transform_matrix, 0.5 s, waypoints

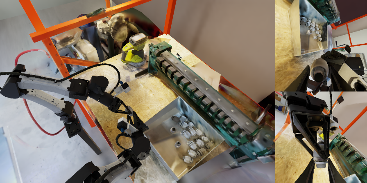R 283 -20 205, 28 96 -1, 79 -23 57, 31. L 275 3 214, 55 -73 -41, -13 -56 82, 46. Camera 137 -301 875, 30 47 -83, 85 -52 1
right matrix: -0.545 0.789 0.284 0.283 0.170 -0.228 0.959 -0.020 0.821 0.571 -0.010 0.205; gripper: 0.031
left matrix: 0.828 -0.129 0.546 0.275 0.394 -0.559 -0.730 0.003 0.399 0.819 -0.412 0.214; gripper: 0.046

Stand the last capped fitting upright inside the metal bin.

right matrix: -0.545 0.787 0.288 0.283 0.168 -0.235 0.958 -0.020 0.821 0.571 -0.004 0.204; gripper: 0.000
left matrix: 0.806 -0.127 0.579 0.278 0.426 -0.555 -0.714 0.006 0.412 0.822 -0.394 0.219; gripper: 0.047
